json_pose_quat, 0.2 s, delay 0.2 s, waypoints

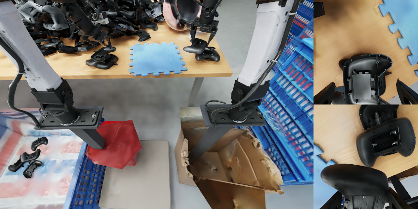R 347 -228 103, -4 -3 -100, -46 -89 5, 65. L 366 250 85, 27 -28 -92, -49 -86 12, 92. Camera -249 -3 418, 59 -2 -81, -2 -100 1
{"right": {"position": [0.347, -0.228, 0.103], "rotation": [0.020, 0.971, -0.237, -0.016], "gripper": 0.065}, "left": {"position": [0.366, 0.250, 0.085], "rotation": [0.104, 0.951, -0.238, 0.166], "gripper": 0.092}}

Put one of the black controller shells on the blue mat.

{"right": {"position": [0.328, -0.168, 0.113], "rotation": [0.008, 0.982, 0.191, -0.004], "gripper": 0.059}, "left": {"rotation": [0.105, 0.952, -0.237, 0.163]}}
